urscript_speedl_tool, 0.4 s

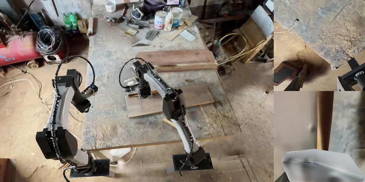R 34 912 519, 0 100 1, -19 -1 98, 75. L -295 782 352, 0 100 -1, 75 0 -66, 54. Camera 975, -1 87 50, 100 1 0

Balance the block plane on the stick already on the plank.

speedl(in_tool([0.002, 0.001, 0.018, -0.02, 0.01, -0.01]), a=5) # right
rq_move(159) # right
speedl(in_tool([0.000, 0.000, 0.000, 0.00, 0.00, 0.00]), a=5) # left
rq_move(107) # left
